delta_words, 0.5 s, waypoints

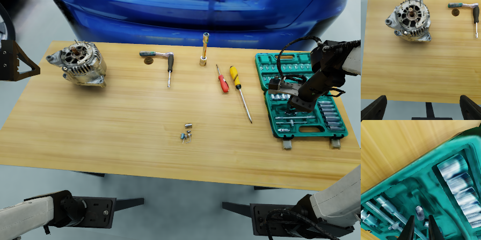R 391 538 286, 0 100 -2, 53 2 85, 19. L -351 260 235, 1 89 46, 100 1 -4, 94. Camera 575, -1 91 41, 100 2 0

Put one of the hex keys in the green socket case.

R left 62 up 63 near 16 ccw 10 close 1 L right 0
